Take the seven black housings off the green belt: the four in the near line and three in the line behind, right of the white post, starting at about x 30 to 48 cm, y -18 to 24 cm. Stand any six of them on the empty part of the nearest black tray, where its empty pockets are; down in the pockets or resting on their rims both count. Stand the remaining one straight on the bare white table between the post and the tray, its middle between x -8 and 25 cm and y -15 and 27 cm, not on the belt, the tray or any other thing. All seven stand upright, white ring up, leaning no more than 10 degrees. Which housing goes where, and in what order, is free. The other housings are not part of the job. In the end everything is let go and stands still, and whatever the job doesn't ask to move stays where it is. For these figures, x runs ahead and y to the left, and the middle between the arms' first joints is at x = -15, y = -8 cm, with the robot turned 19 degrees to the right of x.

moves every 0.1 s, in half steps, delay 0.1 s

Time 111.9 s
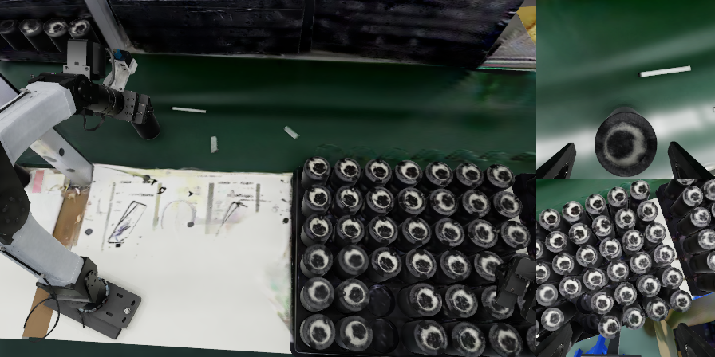C565 R595627270519588545592500462095 L417679383512588546597500475084

L500558506
L499528503
L498516501
L498514494
L499518490
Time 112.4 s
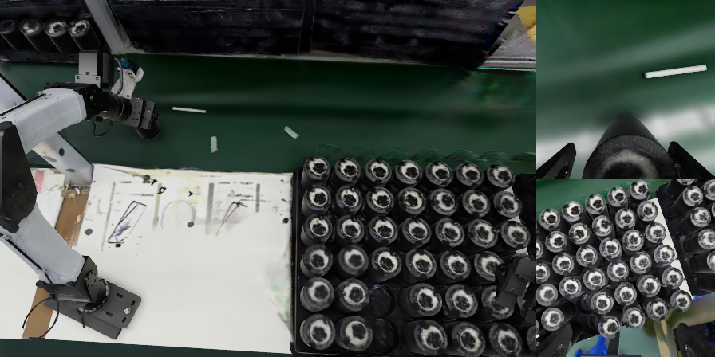C565 R595627270519588545592500462095 L418686386512587547597501475084

L498518488
L497518486495498504500
L498516488495498504460
L497512492497498503460
L499506496498498501460
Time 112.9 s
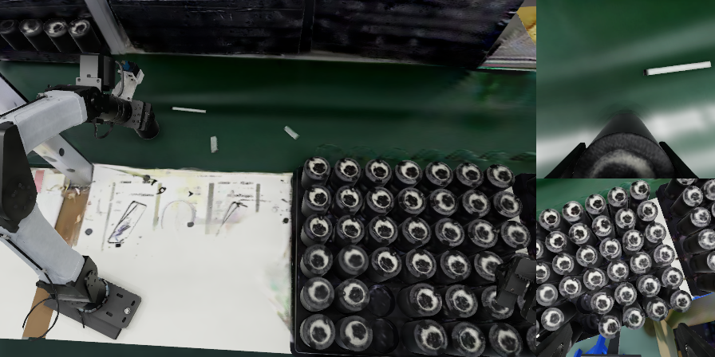C565 R595627270519588545592500462095 L417688385511588546597501475063

L501504496498500501460
L501504496498500501460
L501504496498500501460
L508482485
L515458476
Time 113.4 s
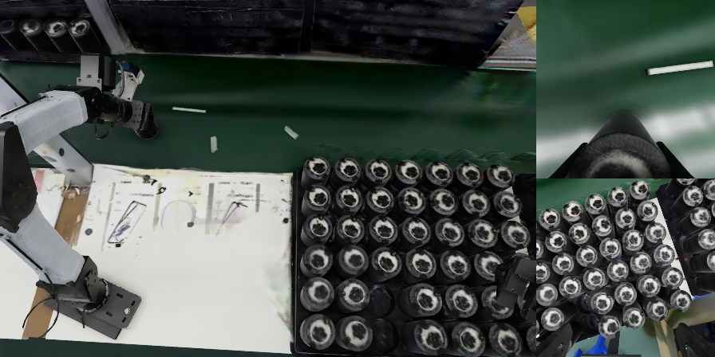C565 R595627270519588545592500462095 L417688385510588547597502476060

L522434465
L526412458
L528394457503502497490
L529388459508504497490
L533396453509510497490
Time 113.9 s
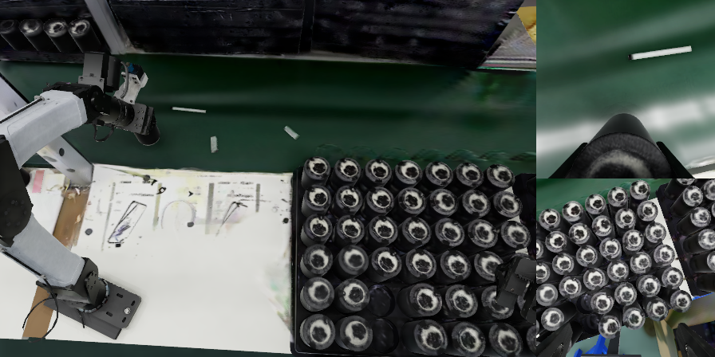C565 R595627270519588545592500462095 L421682377509590542596502474060

L535408446509512497490
L536428436509516497490
L536450425505518496490
L536470417503520497490
L536476418503522497490
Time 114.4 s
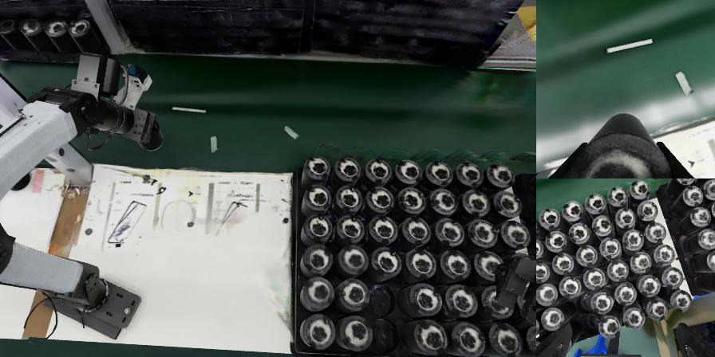C565 R595627270519588545592500462095 L429672363514589542593502464060

L539476420505526496490
L540472424507528496490
L542472423507528496490
L542474423506530494490
L541478421504530494490
